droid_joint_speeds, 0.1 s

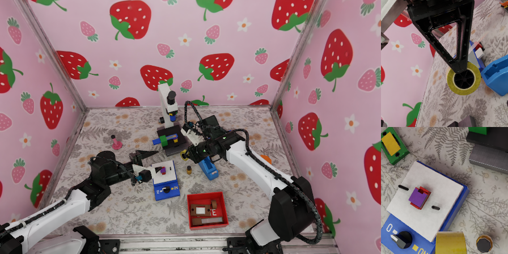R joints 30 85 71 -41 -21 -3, 301 -63 188, 28 58 -76, 67 -69 -27, 17. L joints -30 62 29 20 31 59, 253 58 220, 46 -87 -18, -60 -16 -78, 62. Camera -141 -67 884, 64 -1 -77, -2 -100 -1

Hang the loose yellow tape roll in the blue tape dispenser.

[-0.10, 0.37, 0.37, -0.49, 0.45, -0.04, 0.96, 0.00, 0.00, 0.00, 0.00, 0.00, 0.00, 0.34]
